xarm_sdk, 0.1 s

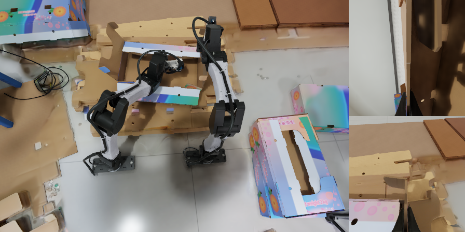R 503 -257 288, 85 -12 -52, -14 -99 1, 3. L 505 -53 209, 93 -25 -26, -26 5 -97, 3. Camera -151 -29 1017, 36 -6 -93, -8 -100 3
right.set_servo_cartesian([502.6, -257.2, 288.1, 178.4, -58.7, -6.4])
right.set_gripper_position(26)
left.set_servo_cartesian([504.9, -52.7, 209.1, -105.2, -0.9, -104.5])
left.set_gripper_position(28)

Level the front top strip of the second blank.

right.set_servo_cartesian([501.8, -255.3, 285.8, 180.0, -58.1, -7.6])
right.set_gripper_position(0)
left.set_servo_cartesian([503.8, -51.2, 208.3, -104.9, -0.3, -102.5])
left.set_gripper_position(0)
